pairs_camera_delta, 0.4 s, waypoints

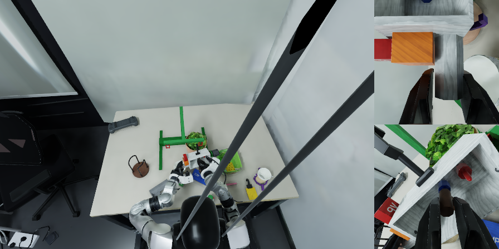R 68 200 932, -30 -47 83, 75 43 51, 14. L -28 225 956, 28 -54 79, 12 84 53, 24. Camera 1023, -1 -62 -78

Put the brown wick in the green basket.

R: position x=+5 y=+11 z=-21 rotation rx=+0.1 ry=-0.8 rz=-0.5 grip=-14 | L: position x=-2 y=+0 z=+0 rotation rx=+0.0 ry=-0.4 rz=-0.5 grip=-24
